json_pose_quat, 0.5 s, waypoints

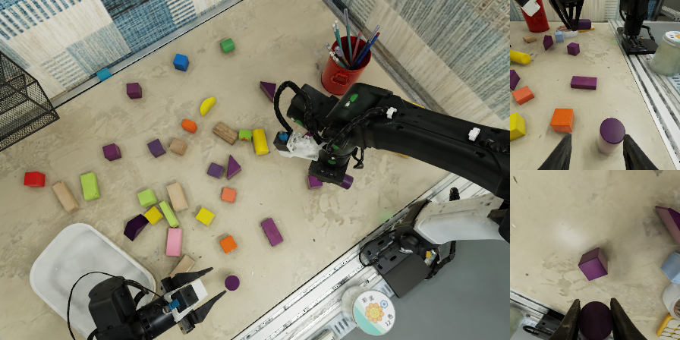R 214 -226 84, -10 7 -99, 54 -83 -11, 30. L 161 92 88, -7 -93 -37, -100 7 2, 46. Camera 151 1 762, 22 -15 -96, -57 -82 0
{"right": {"position": [0.214, -0.226, 0.084], "rotation": [0.046, -0.956, -0.286, 0.039], "gripper": 0.030}, "left": {"position": [0.161, 0.092, 0.088], "rotation": [0.417, 0.567, -0.601, 0.379], "gripper": 0.046}}

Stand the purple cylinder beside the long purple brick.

{"right": {"position": [0.165, -0.135, 0.086], "rotation": [0.251, -0.846, -0.442, -0.163], "gripper": 0.026}, "left": {"position": [0.205, 0.102, 0.092], "rotation": [0.217, 0.718, -0.637, 0.178], "gripper": 0.047}}
